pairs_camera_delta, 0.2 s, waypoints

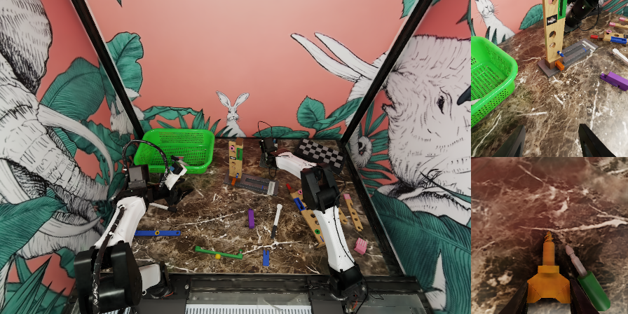R 180 30 1099, 12 8 99, 98 18 -13, 39. L -193 111 815, 65 -8 75, 63 60 -49, 55. Camera 879, 1 -64 -77

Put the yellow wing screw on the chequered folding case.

R: position x=+0 y=+0 z=-1 rotation rx=-0.1 ry=+0.3 rz=+0.3 grip=-39 | L: position x=+0 y=+0 z=+0 rotation rx=+0.0 ry=+0.1 rz=+0.0 grip=+1
